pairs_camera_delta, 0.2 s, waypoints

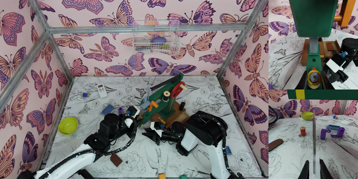R 57 235 859, -97 -9 24, 22 -76 61, 17. L 23 140 746, 74 -29 61, 64 60 -49, 23. Camera 880, -2 -64 -77

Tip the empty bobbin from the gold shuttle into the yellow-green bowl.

R: rotation rx=-0.6 ry=+0.3 rz=-0.4 grip=-15 | L: position x=-1 y=-5 z=-3 rotation rx=+0.6 ry=+1.1 rz=-0.9 grip=-11
